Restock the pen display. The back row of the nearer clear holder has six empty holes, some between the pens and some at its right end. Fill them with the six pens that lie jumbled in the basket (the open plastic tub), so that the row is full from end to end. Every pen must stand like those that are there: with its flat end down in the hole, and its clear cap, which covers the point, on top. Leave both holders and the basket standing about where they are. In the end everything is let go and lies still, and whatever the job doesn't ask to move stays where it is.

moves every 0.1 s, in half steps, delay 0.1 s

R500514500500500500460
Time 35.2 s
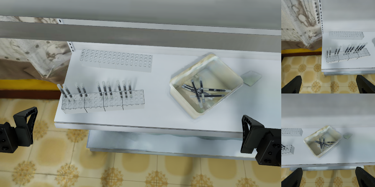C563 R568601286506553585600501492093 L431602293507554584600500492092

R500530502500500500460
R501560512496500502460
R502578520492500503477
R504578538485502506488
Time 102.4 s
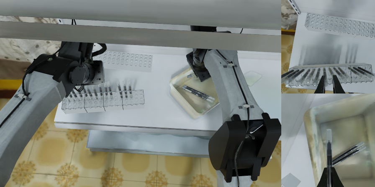C563 R554652350521593531550517415009 L463635338502584554600494505015

R356428475514354520500 L548482500488506445536
R355418467526350519500 L556484499483508438516
R354414461536348518500 L562486499480510432500
R359412448546352517500 L566478494478512430500
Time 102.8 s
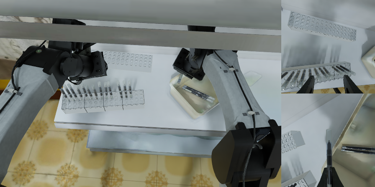C563 R534648348486592537593525473009 L470631340529582550594465504050

R362408442554354516500 L565466490477514428500
R371404435560362517500 L561454487477514426500
R379402430564370517500 L556450483475516428500
R393404428567382518500 L548448480474516433500
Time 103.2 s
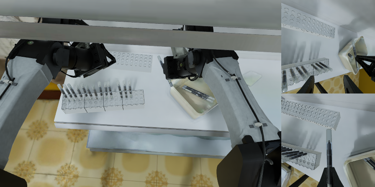C563 R517641342456582537587528541009 L478624341557571541577436504050

R401404427567392518500 L544446481476518436500
R415410429561408519500 L534450480479516444500
R428414432557420520500 L526452479480516450500
R443424442546438519500 L520462480483512460500
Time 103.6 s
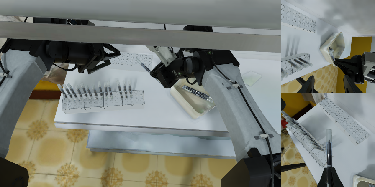C563 R506633335436570532558516580009 L483617340577556531557418505050

R454432449536454518500 L514472484486510469500
R465442460526468515500 L509482487489508479500
R472448465518478514500 L505490491492504487500
R476452469514484513500 L501496492493502491500
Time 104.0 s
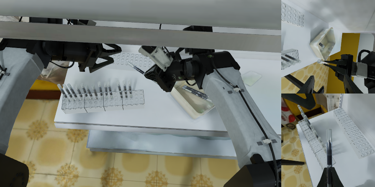C563 R503631333430565530545508589009 L484613339583549527549413506050

R478454470510488513500 L501500494493502493500
R480452470510488513500 L499500494495502495500
R481452472510488513500 L499502494495502495500
R483456476507490511500 L500502496
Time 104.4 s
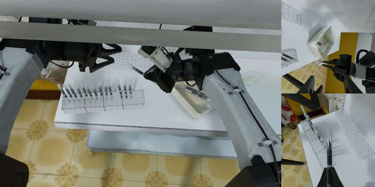C563 R502628331428562529542506591009 L485613338584547526547412507050

R488472485505494507500 L500504496
R493492493 L500506496
R498504498 L500506498
R500506500 L498506498
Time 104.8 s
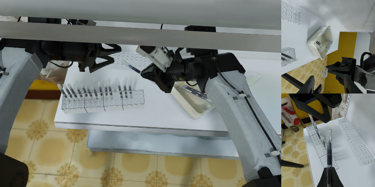C563 R500624329424559529539505592009 L485612338585546525546411508050

R502504502 L498506498
R502504502 L500506500
R502504502 L500504500
R502504502 L500504500
R502504502 L500504500
L500504500
R502504502
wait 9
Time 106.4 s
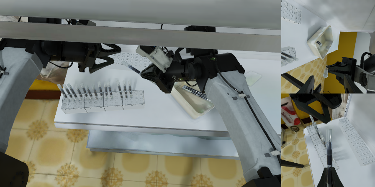C563 R500624329424559529539505592009 L484613338585546524546411509050

hold
L504506500
L510512499
L522518495502500502478
L531516492502498502478
L539510485500498502490
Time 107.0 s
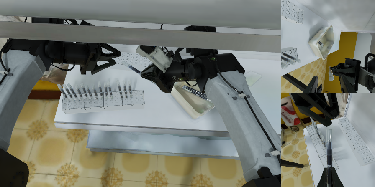C563 R500624329425559529539505592009 L485619338585547524546412510029

L540496479
L528480481
R496496500 L525472477
R496496502 L523466477506504497500
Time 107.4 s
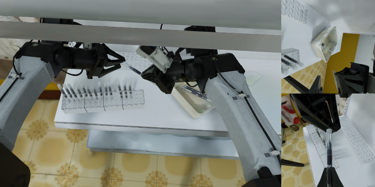C563 R501625329426560529540505592009 L487623339584549526547413512029

R496496500 L523466477506506497500
R496496500 L523466477506506497500
R496496500 L523466477508506497500
R496496500 L523468477505508495500
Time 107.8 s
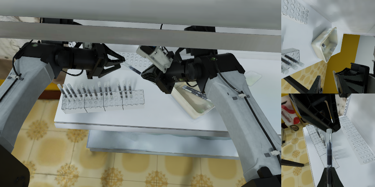C563 R501625329425560529539505592009 L487622338582550528548413513029

L526470479505508493500
L526472479503510494500
L526472479503510494500
L526472479503510494500
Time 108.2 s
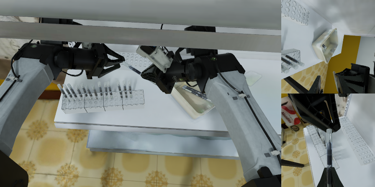C563 R501625329425560529539505592009 L487622338582550529549414513029

L526472479503510494500
L526474481501512492500
L526476485499514490500
L527478487499516488500
L527478491498518486500
L527480493500518484500
